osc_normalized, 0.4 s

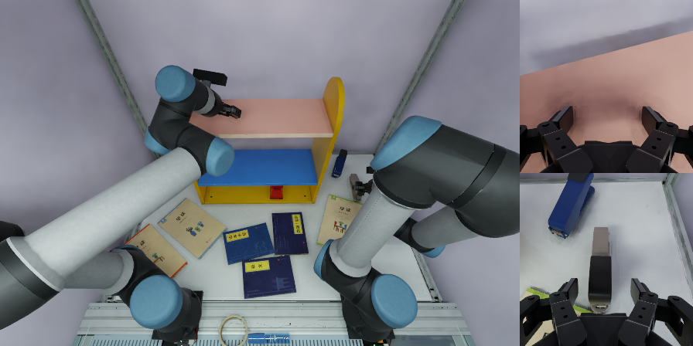R 459 -411 82, 58 -3 -81, -5 -100 0, 62. L 519 152 432, 65 -23 -73, -34 -94 0, 78. Camera -133 32 898, 64 1 -77, 0 -100 -1

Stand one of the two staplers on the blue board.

[0.069, -0.001, -0.095, 0.000, 0.000, 0.000, -0.45, 0.000, 0.000, 0.000, 0.000, 0.000, 0.000, -0.84]
